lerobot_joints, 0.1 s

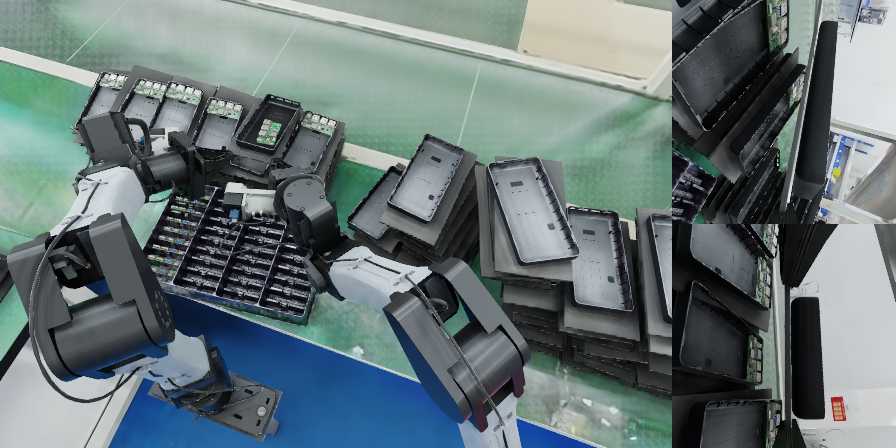R joints 57 124 76 42 13 -78, 370 259 164, 72 69 -11, 21 -6 98, 0. L joints 42 86 53 -19 62 -51, 348 344 176, 81 -46 -37, 40 -4 92, 1. Camera -32 6 758, 47 16 -87, 34 -94 0
{"right_j1.pos": 56.5, "right_j2.pos": 123.9, "right_j3.pos": 75.5, "right_j4.pos": 41.7, "right_j5.pos": 12.6, "right_j6.pos": -77.9, "right_grip.pos": 0, "left_j1.pos": 42.1, "left_j2.pos": 86.3, "left_j3.pos": 53.1, "left_j4.pos": -18.6, "left_j5.pos": 62.3, "left_j6.pos": -51.2, "left_grip.pos": 1}

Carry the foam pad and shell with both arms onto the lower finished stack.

{"right_j1.pos": 56.8, "right_j2.pos": 126.1, "right_j3.pos": 77.4, "right_j4.pos": 42.4, "right_j5.pos": 13.3, "right_j6.pos": -77.4, "right_grip.pos": 0, "left_j1.pos": 43.1, "left_j2.pos": 88.2, "left_j3.pos": 53.9, "left_j4.pos": -18.3, "left_j5.pos": 64.2, "left_j6.pos": -49.2, "left_grip.pos": 0}
